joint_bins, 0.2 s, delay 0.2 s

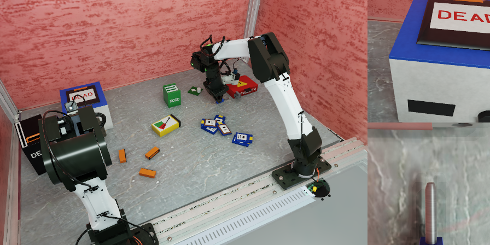R joints 14 134 109 -68 15 100, 437 -241 25, 2 -27 -96, -100 -7 0, 12. L joints 2 85 21 47 -2 -1, 392 326 123, 96 7 -28, 8 -100 1, 94. Camera -322 261 701, 68 -30 -67, -41 -91 -1

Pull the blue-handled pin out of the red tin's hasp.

127 126 125 136 117 90 0 128 128 128 128 128 128 255
